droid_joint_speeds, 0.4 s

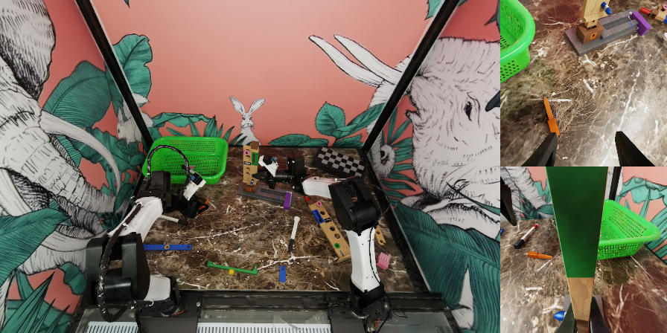R joints 23 126 79 25 -52 -20, 459 29 131, 23 94 -24, 97 -23 3, 10. L joints 7 81 49 -33 38 39, 318 238 131, 41 -58 -71, -70 -69 17, 56. Camera -122 54 879, 64 0 -77, 1 -100 1

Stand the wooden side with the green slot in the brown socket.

[0.00, 0.01, -0.01, 0.02, 0.00, 0.00, 1.00, 0.00, 0.00, 0.00, 0.00, 0.00, 0.00, 0.40]
